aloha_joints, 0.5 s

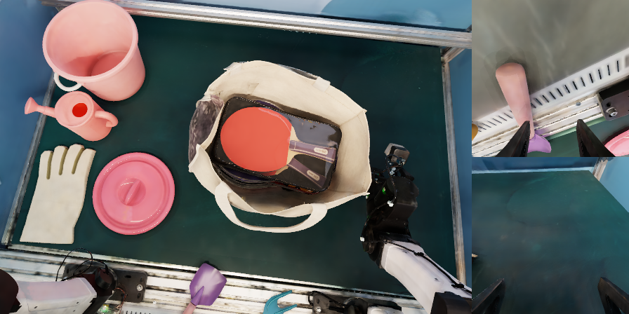R joints -1 88 20 38 8 3, 368 -334 58, 85 -16 -49, -16 -99 3, 97. L joints -124 78 46 -65 -9 84, -74 147 54, 21 2 -98, 47 88 12, 49. Camera 150 7 803, 25 2 -97, 11 -99 1
[-2.160, 1.365, 0.797, -1.133, -0.160, 1.468, 0.50, -0.016, 1.539, 0.357, 0.656, 0.139, 0.057, 1.00]

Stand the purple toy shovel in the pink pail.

[-2.162, 1.366, 0.841, -1.070, -0.166, 1.479, 0.51, -0.016, 1.539, 0.357, 0.656, 0.139, 0.057, 1.00]
